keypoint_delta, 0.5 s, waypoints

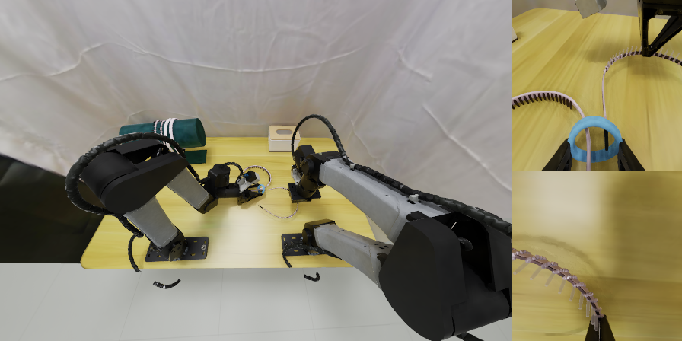R 171 531 215, -1 100 1, 99 1 11, 3. L 17 540 262, 90 39 21, 23 -1 -97, 40. Camera 569, 1 83 55, 100 -1 0

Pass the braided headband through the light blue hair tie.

R454505490508500503499500500 L500500499490501540509500462
